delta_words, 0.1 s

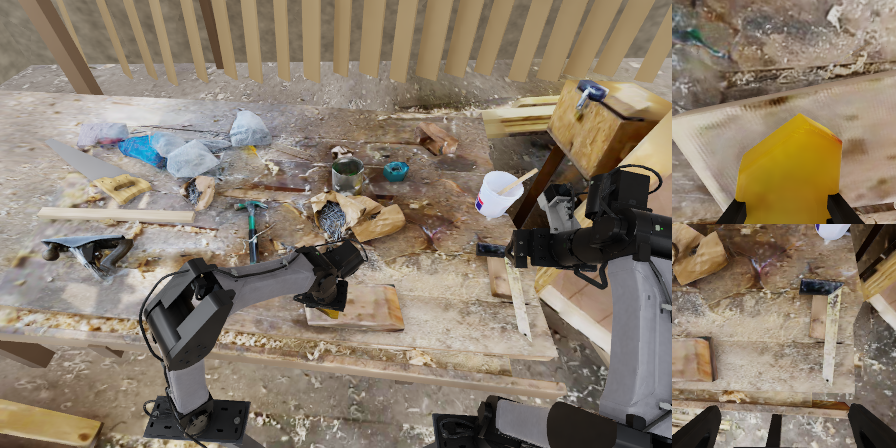R 396 526 357, 1 87 49, 100 1 -5, 92. L -1 785 375, 10 97 20, 99 -7 -15, 47. Camera 852, 2 78 62, 100 -2 0

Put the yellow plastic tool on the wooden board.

R right 0 L left 1 down 6 away 2 tipaway 2 ccw 2 tipright 1 close 44
